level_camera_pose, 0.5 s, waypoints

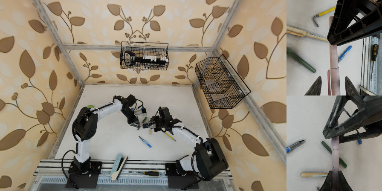R 43 793 387, -66 69 31, -14 -51 85, 10. L -30 799 381, 55 75 -35, 12 -49 -86, 40. Camera 902, 1 77 63, 100 -1 0
R511698347434569531486449585010 L493700345555575465512451414040

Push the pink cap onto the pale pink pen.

R512700346437571531486450586000 L487695347554577464515450415081
